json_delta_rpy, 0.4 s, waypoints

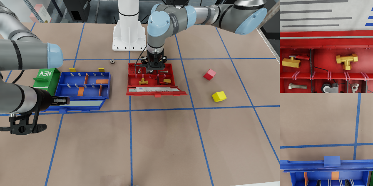R 609 -295 214, -31 0 -95, -3 -100 1, 44. L 375 134 134, -12 8 -99, -6 -100 -8, 43. Camera 803 7 704, -41 7 -91, 5 100 5

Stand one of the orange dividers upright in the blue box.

{"right": {"position": {"x": 0.0, "y": 0.9, "z": 0.6}, "grip": 0.49}, "left": {"position": {"x": -98.8, "y": 4.4, "z": 7.2}, "rotation": {"roll": -4.6, "pitch": -7.2, "yaw": 2.3}}}
